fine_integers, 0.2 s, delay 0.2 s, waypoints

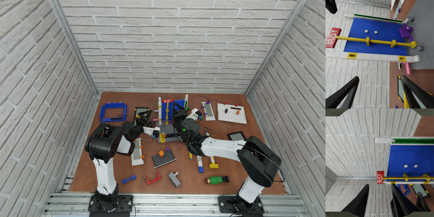R 399 4 247, 96 28 -2, -2 -1 -100, 47. L 423 137 125, 80 -60 -6, -11 -5 -99, 88. Camera -121 68 897, 62 0 -78, 1 -100 1
39852,376,24680,-13522,10067,-9920,4750,42345,13686,12506,-9744,17014,-16869,8798

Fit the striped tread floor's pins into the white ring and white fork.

39849,-1858,23939,-15768,9565,-10818,4790,41310,12763,11658,-12543,16899,-17212,4772
